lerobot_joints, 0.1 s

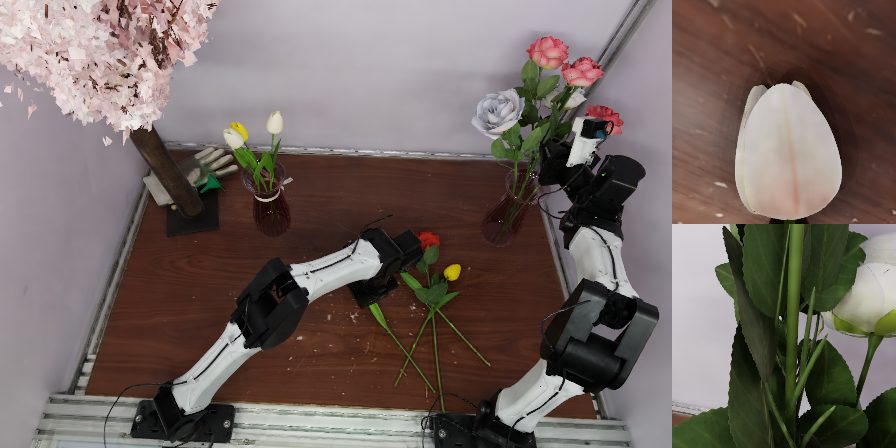R joints -23 103 78 20 -39 2, 530 -423 320, 96 26 -9, 25 -96 -9, 10. L joints -53 142 121 -68 -3 -83, 290 -72 18, 3 3 -100, 51 -86 -1, 2. Camera -91 4 959, 53 1 -85, 4 -100 1
{"right_j1.pos": -23.5, "right_j2.pos": 103.1, "right_j3.pos": 77.9, "right_j4.pos": 19.9, "right_j5.pos": -38.8, "right_j6.pos": 2.0, "right_grip.pos": 10, "left_j1.pos": -53.0, "left_j2.pos": 142.0, "left_j3.pos": 120.6, "left_j4.pos": -68.5, "left_j5.pos": -2.5, "left_j6.pos": -83.3, "left_grip.pos": 3}

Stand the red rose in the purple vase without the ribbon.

{"right_j1.pos": -23.3, "right_j2.pos": 103.7, "right_j3.pos": 79.3, "right_j4.pos": 18.5, "right_j5.pos": -40.5, "right_j6.pos": 1.3, "right_grip.pos": 30, "left_j1.pos": -52.0, "left_j2.pos": 139.1, "left_j3.pos": 124.6, "left_j4.pos": -74.6, "left_j5.pos": -3.5, "left_j6.pos": -81.9, "left_grip.pos": 0}
